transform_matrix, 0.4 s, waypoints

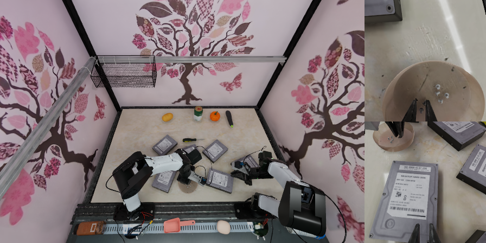R 165 -218 69, 18 75 -64, 97 -24 -1, 12. L 152 26 23, -10 -20 -98, -90 43 0, 13. Camera -128 65 880, 64 -1 -77, -1 -100 0
right matrix: 0.161 0.971 0.179 0.165 0.617 -0.241 0.750 -0.218 0.771 -0.010 -0.637 0.069; gripper: 0.012
left matrix: -0.422 -0.902 -0.095 0.152 -0.879 0.433 -0.198 0.026 0.220 0.000 -0.976 0.023; gripper: 0.013

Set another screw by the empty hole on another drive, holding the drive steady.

right matrix: 0.161 0.971 0.179 0.165 0.617 -0.241 0.750 -0.218 0.771 -0.011 -0.637 0.069
left matrix: -0.420 -0.902 -0.102 0.149 -0.883 0.432 -0.183 0.032 0.209 0.013 -0.978 0.016; gripper: 0.011
